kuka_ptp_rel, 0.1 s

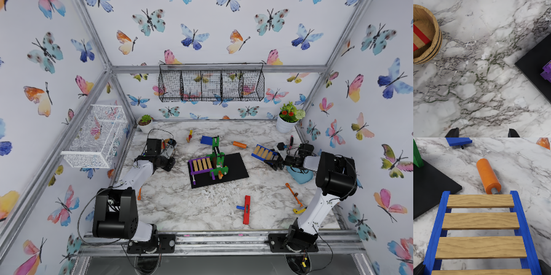R joints -19 114 56 -1 -62 -55, 413 -286 56, 52 76 -39, 82 -57 -1, 83. L joints -3 84 52 -24 13 22, 360 252 101, 53 -24 -82, -47 -88 -4, 40. Camera -117 68 881, 63 0 -78, -1 -100 0

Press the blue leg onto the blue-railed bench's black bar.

R: GRIP(41.7)
L: PTP_REL {A1 0.65, A2 -0.64, A3 -2.15, A4 2.29, A5 -2.32, A6 -2.38}
